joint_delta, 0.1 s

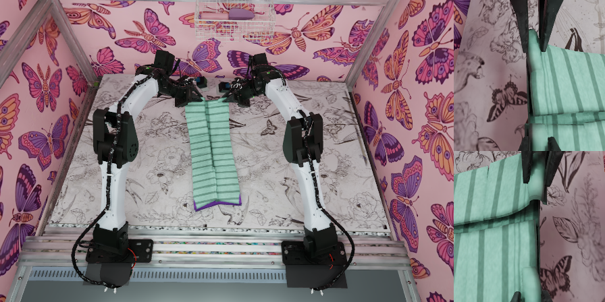R joints 17 144 136 -48 -42 -78, 534 -18 123, 18 76 -62, 91 12 40, 12. L joints -13 133 121 -47 39 70, 521 77 140, 25 -71 -66, -95 -6 -29, 11. Camera -183 -13 926, 52 -1 -86, 1 -100 2

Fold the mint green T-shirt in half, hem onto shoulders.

R513303272605521508488 L461321274673445509489
